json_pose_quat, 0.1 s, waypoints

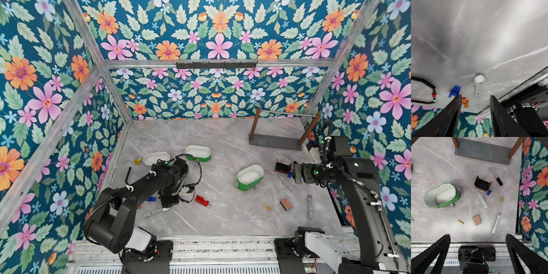R 214 -316 240, 40 0 -92, 0 -100 0, 94. L 183 243 64, -7 21 -98, -94 -35 -1, 46. Camera -114 71 888, 63 0 -78, -2 -100 -1
{"right": {"position": [0.214, -0.316, 0.240], "rotation": [0.002, 0.979, -0.001, 0.206], "gripper": 0.094}, "left": {"position": [0.183, 0.243, 0.064], "rotation": [0.065, -0.818, 0.565, 0.088], "gripper": 0.046}}

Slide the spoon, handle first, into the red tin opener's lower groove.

{"right": {"position": [0.213, -0.316, 0.240], "rotation": [0.002, 0.979, 0.002, 0.206]}, "left": {"position": [0.172, 0.248, 0.057], "rotation": [0.071, -0.810, 0.572, 0.109], "gripper": 0.045}}
